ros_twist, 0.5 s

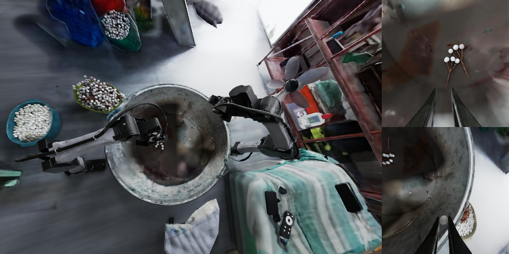R 216 -251 340, 38 36 -85, 88 -41 22, 13. L 118 103 184, 0 -14 -99, -98 18 -3, 24. Camera 0 0 850, 24 -21 -95, -10 -98 19

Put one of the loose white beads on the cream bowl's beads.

right_twist: {linear: {x: 0.070, y: -0.119, z: 0.018}, angular: {x: 0.13, y: 0.02, z: -0.45}}
right_gripper: {position: 0.006}
left_twist: {linear: {x: -0.012, y: 0.029, z: -0.066}, angular: {x: 0.14, y: 0.04, z: -0.23}}
left_gripper: {position: 0.024}
